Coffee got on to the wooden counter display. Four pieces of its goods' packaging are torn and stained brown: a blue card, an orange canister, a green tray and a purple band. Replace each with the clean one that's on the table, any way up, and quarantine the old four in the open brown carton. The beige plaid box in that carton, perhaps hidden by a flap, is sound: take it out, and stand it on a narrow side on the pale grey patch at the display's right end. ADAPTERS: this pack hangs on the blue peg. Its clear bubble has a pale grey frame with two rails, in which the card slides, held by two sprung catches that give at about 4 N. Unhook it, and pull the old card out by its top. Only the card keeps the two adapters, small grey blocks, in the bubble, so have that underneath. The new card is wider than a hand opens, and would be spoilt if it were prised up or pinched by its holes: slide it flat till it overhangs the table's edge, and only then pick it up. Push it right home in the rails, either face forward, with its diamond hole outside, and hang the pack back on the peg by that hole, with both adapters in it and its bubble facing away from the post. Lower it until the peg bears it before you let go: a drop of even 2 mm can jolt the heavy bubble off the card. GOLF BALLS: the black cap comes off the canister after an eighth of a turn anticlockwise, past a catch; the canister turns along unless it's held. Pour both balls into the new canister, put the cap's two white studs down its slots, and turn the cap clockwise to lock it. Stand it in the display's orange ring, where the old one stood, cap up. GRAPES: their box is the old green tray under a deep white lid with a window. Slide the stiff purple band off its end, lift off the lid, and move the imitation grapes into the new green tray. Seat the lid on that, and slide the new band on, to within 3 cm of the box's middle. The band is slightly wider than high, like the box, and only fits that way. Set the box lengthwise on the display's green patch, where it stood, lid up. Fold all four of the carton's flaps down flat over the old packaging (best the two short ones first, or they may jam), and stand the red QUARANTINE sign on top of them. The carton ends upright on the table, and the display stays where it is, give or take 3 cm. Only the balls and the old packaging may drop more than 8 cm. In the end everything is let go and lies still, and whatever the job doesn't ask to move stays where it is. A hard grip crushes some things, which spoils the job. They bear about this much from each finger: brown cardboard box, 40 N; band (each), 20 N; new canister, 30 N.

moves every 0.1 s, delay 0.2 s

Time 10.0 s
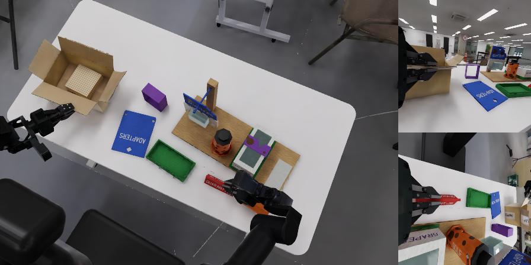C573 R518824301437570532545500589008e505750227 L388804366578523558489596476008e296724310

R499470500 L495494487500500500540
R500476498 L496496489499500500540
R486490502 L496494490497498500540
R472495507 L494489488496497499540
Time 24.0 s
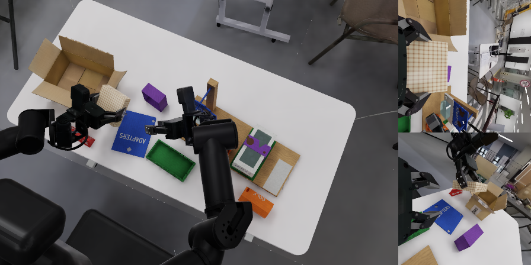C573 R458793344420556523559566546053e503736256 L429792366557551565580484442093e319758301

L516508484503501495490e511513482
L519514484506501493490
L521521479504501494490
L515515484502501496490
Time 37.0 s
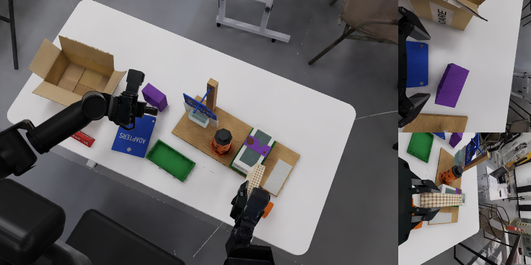C573 R537788294528560575592507461030e515715178 L443824375511591540596500474106e368760314

R527518514502506497490
R525518519502505498490
R515509514502503499490
R515510514502503499490 Le494496507
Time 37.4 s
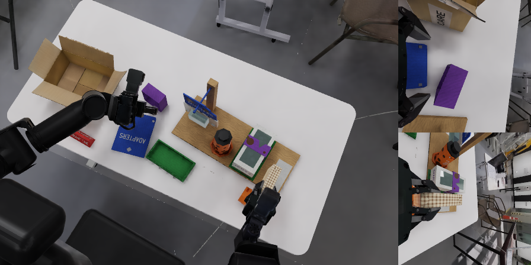C573 R550796296538557572588502452030e513725181 L443824376510591541596501473106e367759315

R518516516501503498490 Le494495507
R517519516501503499490 L498500501
R514512515
R510512510501502499490
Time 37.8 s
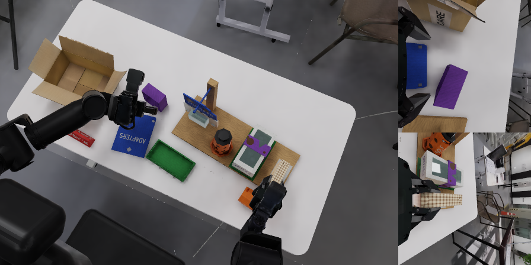C573 R557802302543555571586500448030e510736187 L443824376510591541596501474106e366758316

R508511508
R504512506
R504508505 Le496496506
R503507504 Le496496506
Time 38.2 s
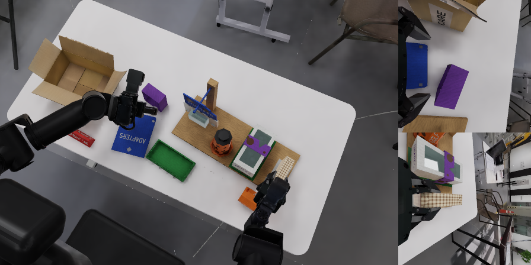C573 R561807305545554571585500447030e509742193 L443825375510591541596501474106e366758317

R502504503 L499499502
R500505502
R499506501
R498508500
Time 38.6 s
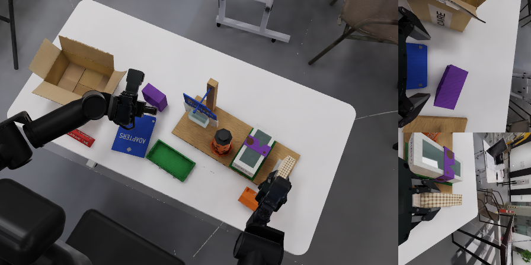C573 R563809306545554571584500446030e508744195 L443824376510591541596501474106e365757318

R499508501
R499505501
R499502501
hold
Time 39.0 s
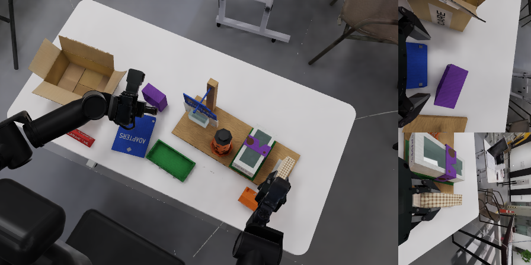C573 R563812306545554571584500446030e507745196 L443824375510591541596501474106e365757318

hold
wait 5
R499500500500501500540 L499508501500500500460
R499500500500501500540 L499516503500500500460
R499500501501500500540 L500520503500500500467
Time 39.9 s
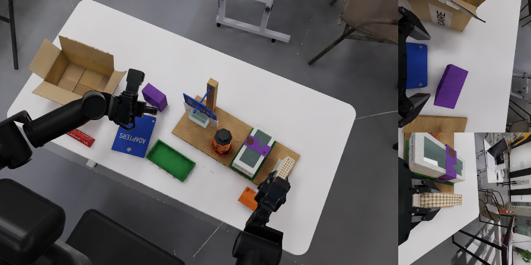C573 R563812306545554571584500446035e507745196 L443825376511591541596501474102e366757318

R499500500500500500523 L502518503500500500486
R493493488499500500510 L501515501
R487484478 L501512499
R490487480 L501508498
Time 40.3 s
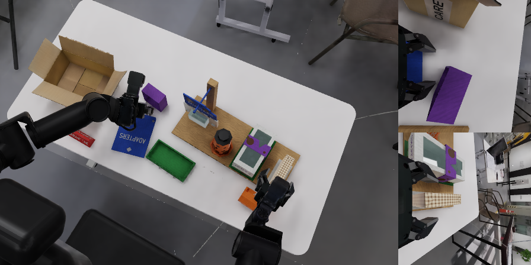C573 R562811306545554571584500446079e507745195 L442832377510591541597501474066e368757318

R480493489501500499500 L500504494
R469492495503500498500 L499502491
R472495497 L498502492e492501501
R474500504502500499500 L496502490e489501501
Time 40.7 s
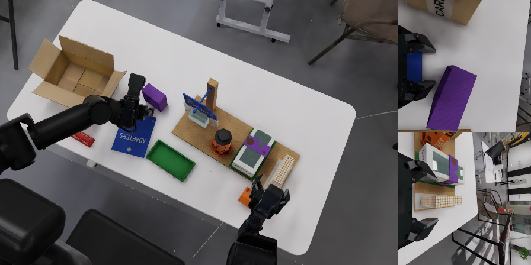C573 R555806301547552572584500446081e508740187 L442835376510591541597501474065e368757317

R472501513504500497500 L494501487
R464504518505499498500 L495501483
R478502512503500500500 L497502488
R479500512504500500500 L497501489
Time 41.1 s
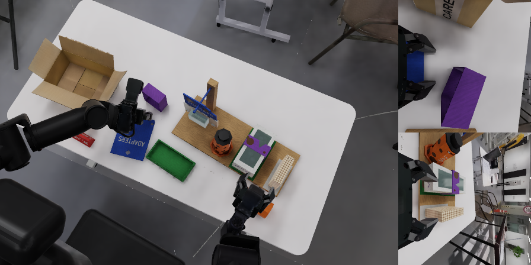C573 R544806303548547574584499446081e504743186 L441835372510591541597501474065e364758317

R474500515505500497500 L495501487
R465503518505500498500 L495501484
R478501512 L497501489
R479500512503500499500e485515505 L497501489
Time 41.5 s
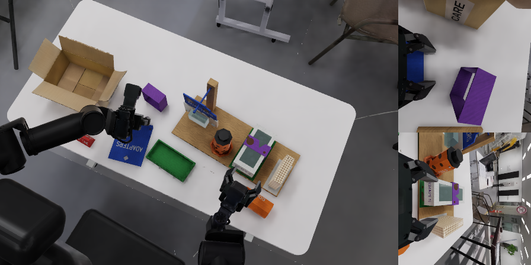C573 R534807308550542576584499446081e499749188 L439835367510591541597501474065e360760314

R474500515504500497500e481519508 L495501486
R466503517505500499500 L494501484
R479503511 L497501489
R481502512502500499500 L497501489
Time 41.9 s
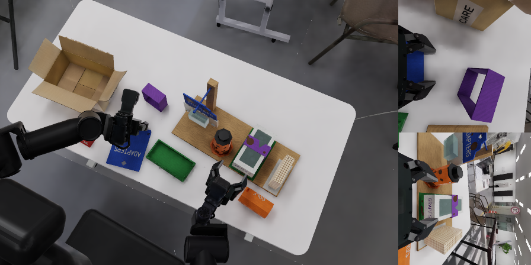C573 R523807314550536578584500446081e493756191 L437835362510591541597501474065e357762312

R477501517503500498500 L495501486
R468503521504500499500 L494501484
R481502513 L497501490
R482501515502500499500 L497501489
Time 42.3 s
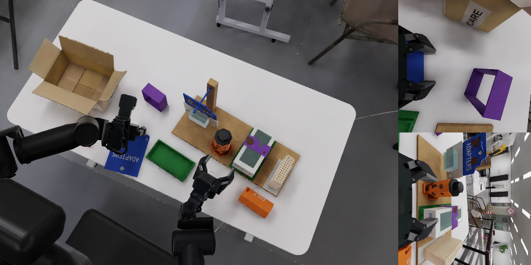C573 R514808320551532580584500446081e488761195 L435835358510591541597501474065e354764310

R480500521503500498500 L495500486
R472501527 L494501484
R484500517 L497501490
R486499519502500499500e485508516 L497501490
